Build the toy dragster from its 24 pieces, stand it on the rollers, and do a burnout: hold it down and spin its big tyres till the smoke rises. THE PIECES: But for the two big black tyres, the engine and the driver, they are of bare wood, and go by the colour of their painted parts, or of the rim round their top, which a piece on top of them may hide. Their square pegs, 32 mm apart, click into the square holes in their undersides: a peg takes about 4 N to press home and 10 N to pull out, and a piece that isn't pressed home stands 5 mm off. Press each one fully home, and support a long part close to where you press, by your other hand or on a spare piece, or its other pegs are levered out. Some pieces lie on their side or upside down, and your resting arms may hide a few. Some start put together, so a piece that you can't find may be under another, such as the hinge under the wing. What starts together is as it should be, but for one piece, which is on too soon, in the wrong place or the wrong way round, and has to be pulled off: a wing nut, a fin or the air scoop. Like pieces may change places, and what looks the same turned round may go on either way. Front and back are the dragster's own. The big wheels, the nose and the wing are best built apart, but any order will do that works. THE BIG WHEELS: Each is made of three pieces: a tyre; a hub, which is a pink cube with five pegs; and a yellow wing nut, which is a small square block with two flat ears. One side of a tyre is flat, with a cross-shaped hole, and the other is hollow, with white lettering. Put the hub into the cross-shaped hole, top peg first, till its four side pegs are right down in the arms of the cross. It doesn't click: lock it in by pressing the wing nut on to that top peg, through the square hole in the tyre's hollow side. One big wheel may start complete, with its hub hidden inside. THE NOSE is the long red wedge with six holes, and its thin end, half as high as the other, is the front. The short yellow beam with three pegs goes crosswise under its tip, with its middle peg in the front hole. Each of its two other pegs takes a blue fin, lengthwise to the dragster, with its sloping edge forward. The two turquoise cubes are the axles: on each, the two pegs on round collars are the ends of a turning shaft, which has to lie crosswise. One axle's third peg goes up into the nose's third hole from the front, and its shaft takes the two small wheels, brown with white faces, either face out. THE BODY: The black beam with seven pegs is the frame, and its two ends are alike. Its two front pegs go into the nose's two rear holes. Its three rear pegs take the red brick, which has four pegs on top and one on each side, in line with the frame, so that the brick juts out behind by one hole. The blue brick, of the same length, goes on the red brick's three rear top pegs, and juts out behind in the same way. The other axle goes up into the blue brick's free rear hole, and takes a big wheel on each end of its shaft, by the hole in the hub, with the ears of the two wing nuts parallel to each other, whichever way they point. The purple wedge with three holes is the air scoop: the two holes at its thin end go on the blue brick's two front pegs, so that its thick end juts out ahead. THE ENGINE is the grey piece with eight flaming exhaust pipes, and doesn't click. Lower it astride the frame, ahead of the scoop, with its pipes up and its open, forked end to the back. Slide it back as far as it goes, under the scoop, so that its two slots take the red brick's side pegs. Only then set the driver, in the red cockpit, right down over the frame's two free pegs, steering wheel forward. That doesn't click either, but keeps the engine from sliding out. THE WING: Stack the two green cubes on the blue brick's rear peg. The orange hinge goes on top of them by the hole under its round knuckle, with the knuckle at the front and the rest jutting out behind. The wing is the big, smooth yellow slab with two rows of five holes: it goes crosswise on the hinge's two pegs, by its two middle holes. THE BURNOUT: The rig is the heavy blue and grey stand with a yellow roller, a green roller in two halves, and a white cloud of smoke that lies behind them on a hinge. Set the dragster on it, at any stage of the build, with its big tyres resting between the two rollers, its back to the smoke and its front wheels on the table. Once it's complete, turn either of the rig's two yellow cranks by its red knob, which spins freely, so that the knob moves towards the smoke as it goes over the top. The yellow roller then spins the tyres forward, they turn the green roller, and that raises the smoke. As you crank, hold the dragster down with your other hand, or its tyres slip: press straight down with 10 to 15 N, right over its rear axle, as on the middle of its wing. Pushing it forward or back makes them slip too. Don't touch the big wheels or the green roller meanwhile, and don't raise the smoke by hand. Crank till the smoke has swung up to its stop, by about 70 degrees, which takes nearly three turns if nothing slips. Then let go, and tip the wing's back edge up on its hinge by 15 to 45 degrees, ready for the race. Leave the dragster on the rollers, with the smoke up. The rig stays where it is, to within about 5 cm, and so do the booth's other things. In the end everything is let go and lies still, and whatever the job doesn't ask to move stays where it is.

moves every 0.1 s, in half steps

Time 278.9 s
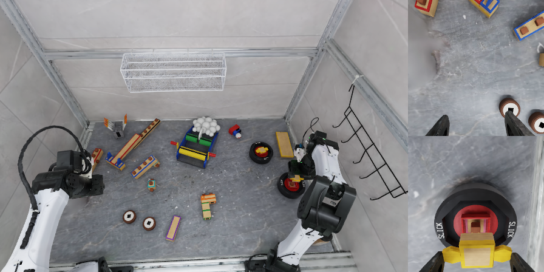C552 R604707352502600504600498491063 L403686329493594535598500519055

R495506482492500504490 L500506492
R495506482492500504490 L500504494
R495506482492500504490 L500504494
R497506484494500502490 L500504494
R497504488 L500504494
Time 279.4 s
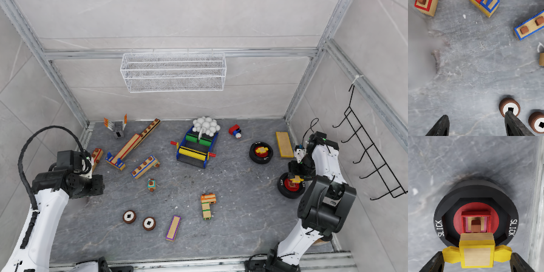C552 R604707351501600502600499491063 L403687329493594534598500520055

R496502492 L500504494
R498500496 L500504494
R498500496 L500502496
hold
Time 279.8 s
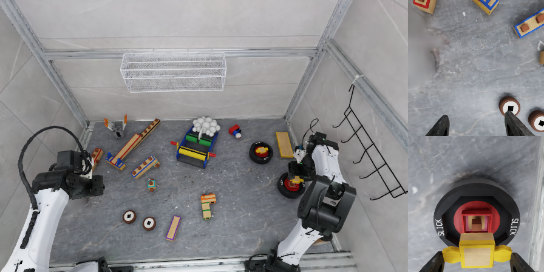C552 R604707350501600502600499491063 L403687328493594533598500520055

R498500496
hold
hold
hold
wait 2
